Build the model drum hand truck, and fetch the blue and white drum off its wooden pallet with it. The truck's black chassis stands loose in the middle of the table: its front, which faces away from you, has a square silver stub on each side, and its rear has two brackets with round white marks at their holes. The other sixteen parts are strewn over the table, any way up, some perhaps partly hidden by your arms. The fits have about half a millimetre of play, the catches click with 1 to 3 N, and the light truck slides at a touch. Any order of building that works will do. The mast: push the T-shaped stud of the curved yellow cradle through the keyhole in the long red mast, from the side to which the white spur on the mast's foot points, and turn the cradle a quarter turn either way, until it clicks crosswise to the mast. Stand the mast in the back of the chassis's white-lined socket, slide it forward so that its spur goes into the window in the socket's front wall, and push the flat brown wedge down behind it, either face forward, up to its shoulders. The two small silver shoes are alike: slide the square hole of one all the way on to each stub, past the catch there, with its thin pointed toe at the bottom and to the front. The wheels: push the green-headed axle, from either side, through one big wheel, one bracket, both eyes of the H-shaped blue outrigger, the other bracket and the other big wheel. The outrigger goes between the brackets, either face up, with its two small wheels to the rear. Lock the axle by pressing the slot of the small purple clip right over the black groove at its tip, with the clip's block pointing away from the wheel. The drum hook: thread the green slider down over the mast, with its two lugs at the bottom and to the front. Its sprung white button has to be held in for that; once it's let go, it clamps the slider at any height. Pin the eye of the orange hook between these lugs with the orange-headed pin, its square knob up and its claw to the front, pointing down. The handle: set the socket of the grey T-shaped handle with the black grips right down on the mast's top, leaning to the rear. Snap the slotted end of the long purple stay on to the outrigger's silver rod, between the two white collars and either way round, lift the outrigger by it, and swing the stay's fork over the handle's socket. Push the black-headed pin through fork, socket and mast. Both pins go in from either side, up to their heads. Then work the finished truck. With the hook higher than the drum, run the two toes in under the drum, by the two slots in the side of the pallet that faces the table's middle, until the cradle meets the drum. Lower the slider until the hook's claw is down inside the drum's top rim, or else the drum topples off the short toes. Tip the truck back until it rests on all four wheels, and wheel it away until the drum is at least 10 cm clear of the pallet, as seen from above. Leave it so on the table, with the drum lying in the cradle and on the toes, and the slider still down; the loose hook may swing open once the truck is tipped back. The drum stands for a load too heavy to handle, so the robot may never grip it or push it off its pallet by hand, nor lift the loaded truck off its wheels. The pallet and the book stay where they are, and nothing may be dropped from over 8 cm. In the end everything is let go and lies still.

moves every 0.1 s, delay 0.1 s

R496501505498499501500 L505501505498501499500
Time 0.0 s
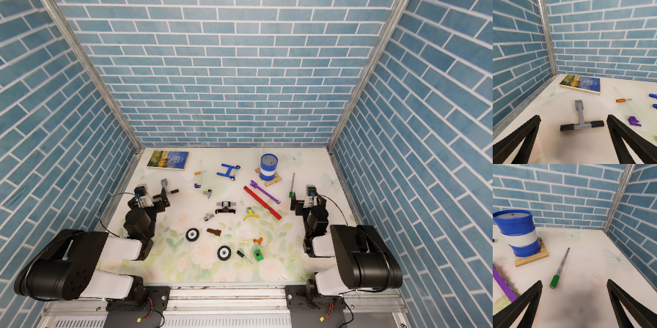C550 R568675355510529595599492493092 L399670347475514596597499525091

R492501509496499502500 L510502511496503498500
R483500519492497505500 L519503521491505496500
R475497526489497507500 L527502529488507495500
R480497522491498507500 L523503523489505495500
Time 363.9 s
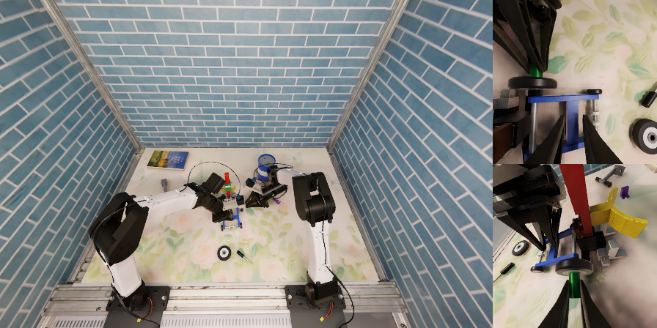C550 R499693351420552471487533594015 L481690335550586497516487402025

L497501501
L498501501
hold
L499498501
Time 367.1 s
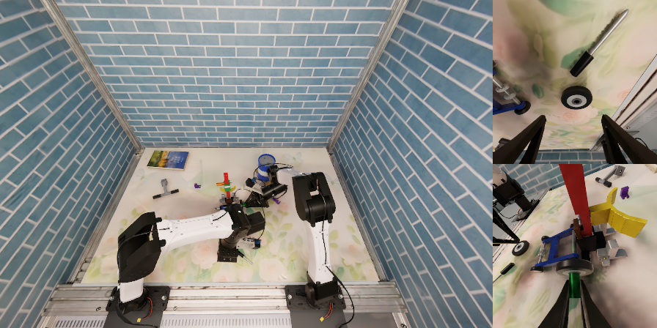C550 R499693351420552471487533594015 L479684301475597497505498400076

L498497497501500504500
L498497497501500503500
L499497497
L500497497
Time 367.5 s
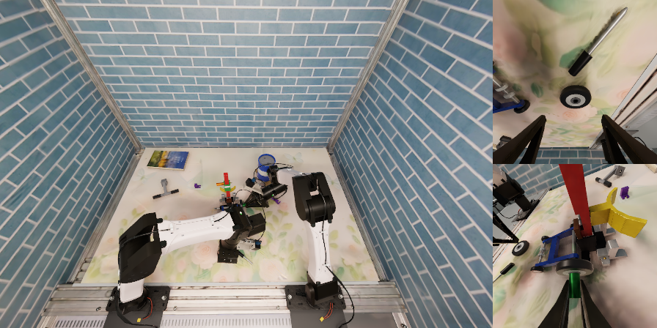C550 R499693351420552471487533594015 L479684301474597497505498400076

L500498497
L500498498
hold
hold
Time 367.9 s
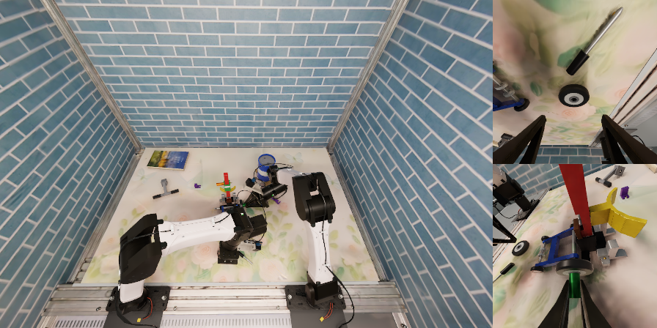C550 R499693351420552471487533594015 L479683300473596497505499400076

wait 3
L500505501
L499510502
L498517502
L497521502
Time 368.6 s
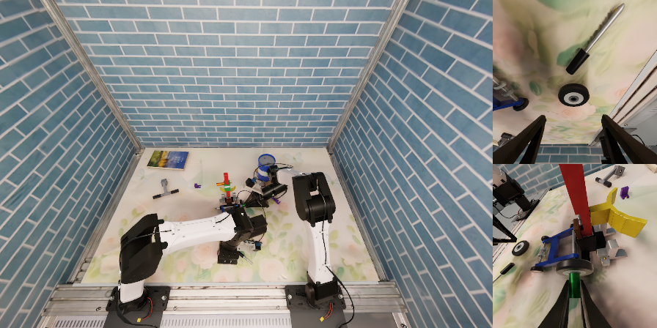C550 R499693351420552471487533594015 L478685300472596497505499400076

L496522502
L499516502
L500514502
L501513502
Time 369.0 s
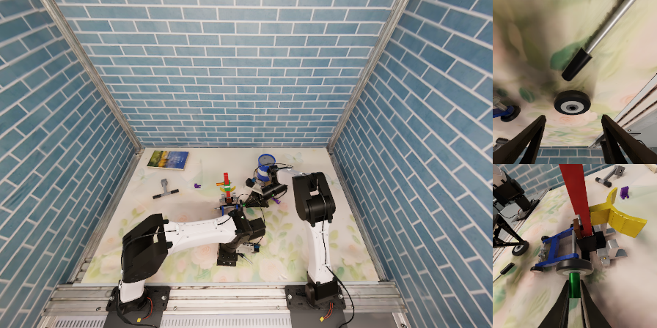C550 R499693351420552471487533594015 L478689300472596497505499400076

L499515502
L499515502
L499512502
L499512502
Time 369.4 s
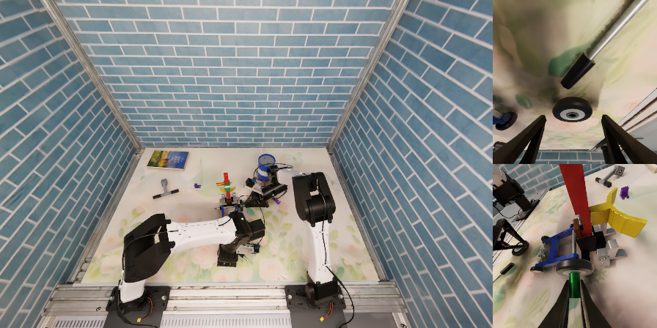C550 R499693351420552471487533594015 L478692300472596497505499400076

L498512502
L498510501
L498508501
L499506502
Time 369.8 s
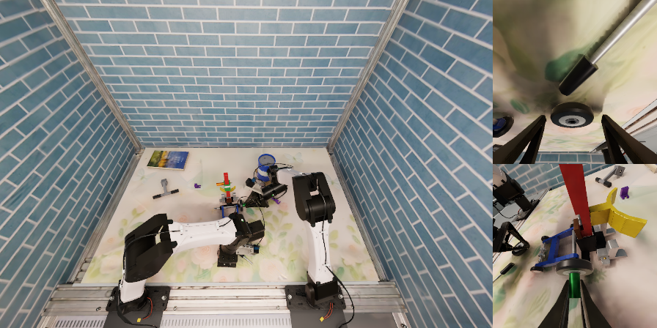C550 R499693351420552471487533594015 L478693300472596498505499400076

L498506502
L498505501
L498505501
L498504501
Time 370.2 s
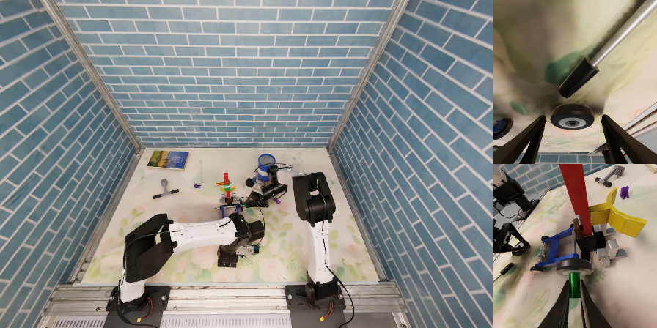C550 R499693351420552471487533594015 L477694299472596498505499400076

L499502502
L500501502
hold
hold
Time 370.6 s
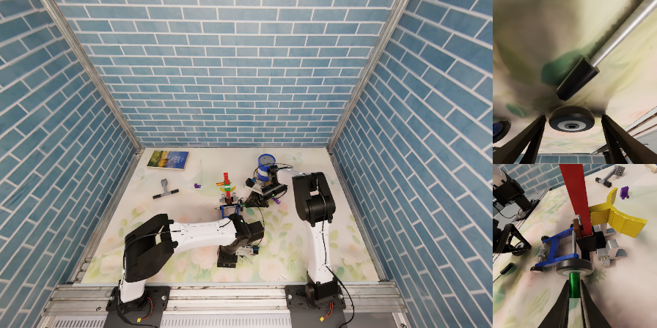C550 R499693351420552471487533594015 L477694299472596498504499400076

L500500502500500500460
L500500502500500500460
L500500501500500500460
L500500500500500500460
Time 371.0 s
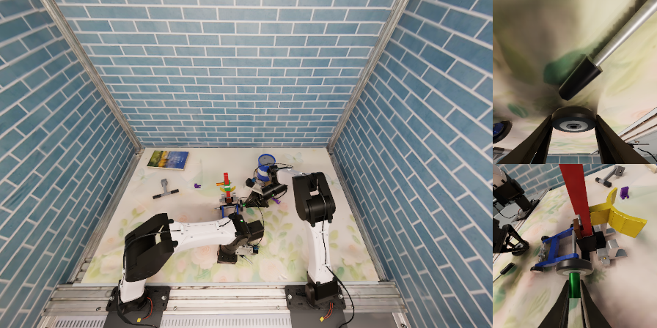C550 R499693351420552471487533594015 L477694300472596498504499400055

L500500500500500500460
L500500500500500500460
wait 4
L500496500
L500492500
L499485503500499497490
L498478505500499495490
L496476511501499488490
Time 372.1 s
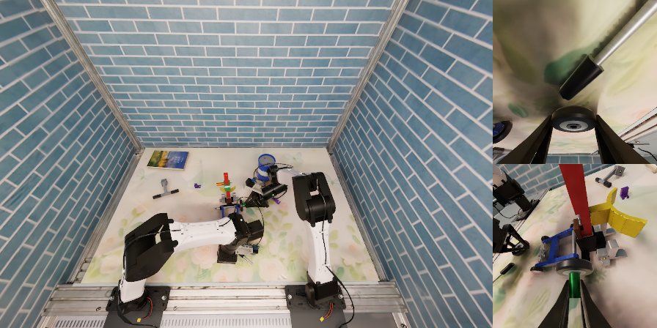C550 R499693351420552471487533594015 L477694301473596497505499400055

L495474514501499482490
L494477518502500476490
L499482521502500472490
L504486521502501470490
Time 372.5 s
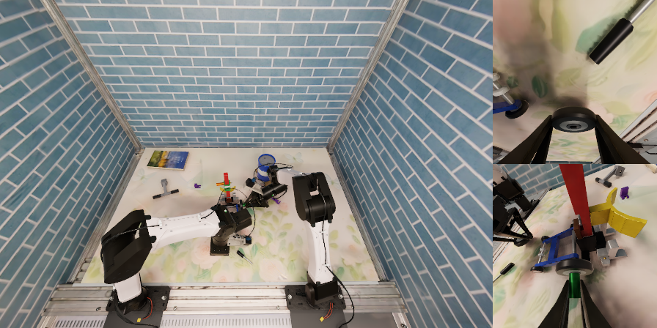C550 R499693351420552471487533594015 L470689307488599499508500400055

L508487522503502468490
L511485523503503466490
L512483524504503465490
L513481525505503465490
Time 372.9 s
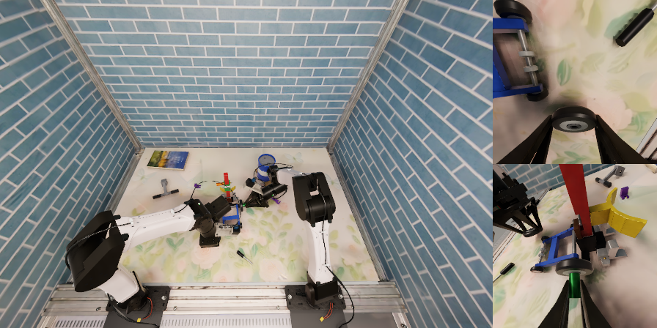C550 R499693351420552471487533594015 L464690314513599500512499401055

L514480525505504465490
L514479524506504465490
L514477525506504464490
L513475525507505464490
